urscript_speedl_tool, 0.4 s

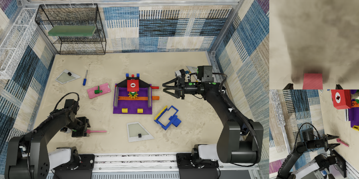R 136 661 400, -96 23 17, 20 96 -17, 34. L -276 880 255, 26 97 1, -1 0 100, 45. Camera 898, -2 86 51, 100 2 0

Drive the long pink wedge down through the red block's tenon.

speedl(in_tool([0.000, 0.000, 0.000, 0.00, 0.00, 0.00]), a=5) # right
rq_move(157) # right
speedl(in_tool([-0.001, 0.001, 0.000, -0.01, 0.00, 0.00]), a=5) # left
rq_move(255) # left
